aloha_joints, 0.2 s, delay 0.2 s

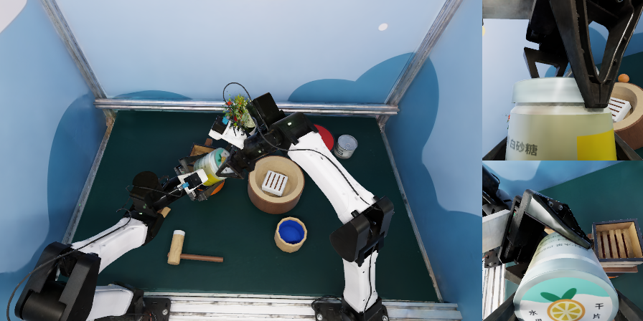R joints 35 116 123 -66 -39 -29, 339 59 274, -1 75 -66, 96 -17 -21, 82. L joints -16 79 30 51 38 31, 337 96 241, 58 -82 2, -68 -49 -54, 82. Camera -80 7 901, 56 1 -83, 3 -100 1
[-0.278, 1.372, 0.525, 0.888, 0.672, 0.546, 0.87, 0.604, 2.029, 2.153, -1.147, -0.677, -0.508, 0.87]

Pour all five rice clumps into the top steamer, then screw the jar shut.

[-0.281, 1.374, 0.522, 0.887, 0.674, 0.543, 0.44, 0.603, 2.032, 2.156, -1.153, -0.669, -0.799, 0.43]
